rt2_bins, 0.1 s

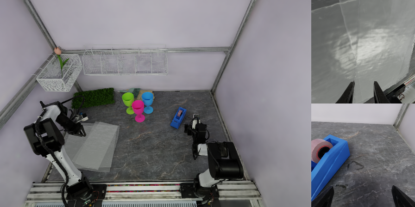R 380 -332 67, 91 -10 -41, -8 -99 7, 91. L 307 403 71, -15 -40 -91, -27 -87 42, 31. Camera -114 -67 887, 64 -1 -77, -1 -100 0

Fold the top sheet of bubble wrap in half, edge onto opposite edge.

0 128 128 128 128 128 128 0 128 126 137 139 119 138 113
